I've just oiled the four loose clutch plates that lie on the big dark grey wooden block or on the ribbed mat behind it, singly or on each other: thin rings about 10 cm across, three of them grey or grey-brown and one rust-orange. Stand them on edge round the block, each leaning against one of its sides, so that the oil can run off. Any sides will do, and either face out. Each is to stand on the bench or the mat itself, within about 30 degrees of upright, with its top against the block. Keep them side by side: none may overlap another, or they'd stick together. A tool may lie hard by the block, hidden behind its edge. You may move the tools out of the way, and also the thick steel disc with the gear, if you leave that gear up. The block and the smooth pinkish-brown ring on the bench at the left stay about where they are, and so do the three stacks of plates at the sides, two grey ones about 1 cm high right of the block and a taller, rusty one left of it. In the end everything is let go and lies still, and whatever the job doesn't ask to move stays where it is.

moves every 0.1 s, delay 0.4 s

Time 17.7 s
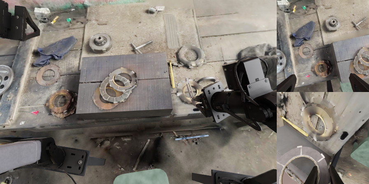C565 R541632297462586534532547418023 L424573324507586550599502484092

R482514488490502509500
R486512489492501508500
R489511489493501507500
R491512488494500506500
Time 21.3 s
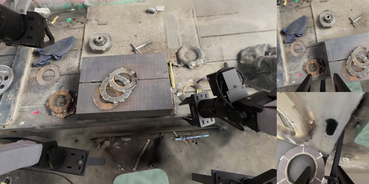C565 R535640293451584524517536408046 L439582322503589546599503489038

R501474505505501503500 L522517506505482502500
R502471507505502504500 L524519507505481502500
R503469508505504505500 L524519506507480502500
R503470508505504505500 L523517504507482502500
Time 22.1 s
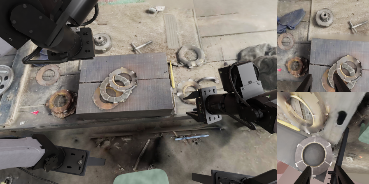C565 R536632294449581529514542410046 L458593321489586550599505513038

R511475515506505508500 L528513503510482502500
R512476515506505508500 L528511503510482502500
R512474517507505508500 L529514502509482502500
R512472518508504508500 L523514500508483503500
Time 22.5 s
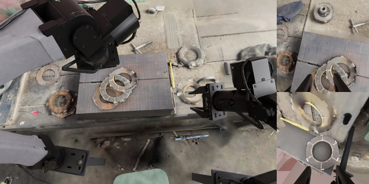C565 R540627298447577535506545411046 L470603320479585548596508528038

R509472517509503508500 L514509499507485505500
R509471518510503507500 L509507498506488506500
R508472517510502507500 L505504498506489506500
R508471518510502506500 L503504497505491507500
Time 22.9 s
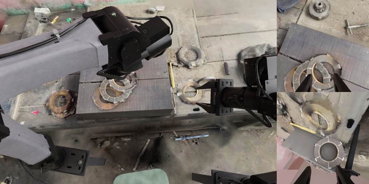C565 R545625301446574540496545411046 L484610321474583550591503542038

R506472517511501506500 L501502497504493507500
R505474516510501505500 L498501497503494508500
R505476514510501504500 L496500497503495508500
R505477514510501504500 L496500497502496509500
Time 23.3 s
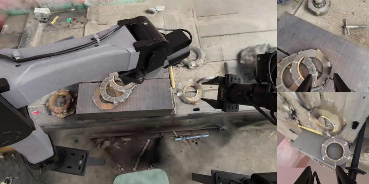C565 R549622304445571544489546412046 L490614320470581550586500551038

R505476515510501504500 L496500497502497509500
R505476515510501504500 L496500497502497509500
R505477515509501503500 L495500497502497509500
R503478513509500503500 L493498497502498509500
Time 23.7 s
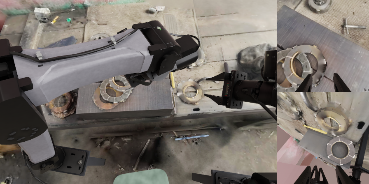C565 R551620306444568547485547413046 L493616320468580550583499556038

R501480511508499502500 L491497498501499509500
R500482509508499502500 L489495498501500509500
R500483509507499501500 L489495498501500509500
R500483509507499501500 L489495498501500509500
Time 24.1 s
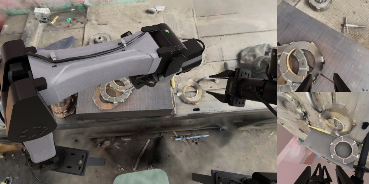C565 R552618307443566550482549415046 L496617320467580550582498558038

R500484509507499501500 L489495498501500509500
R500486508507499501500 L490496498500500508500
R500491505505500500500 L492498498500501507500
R500494502503500500500 L494499498500500505500
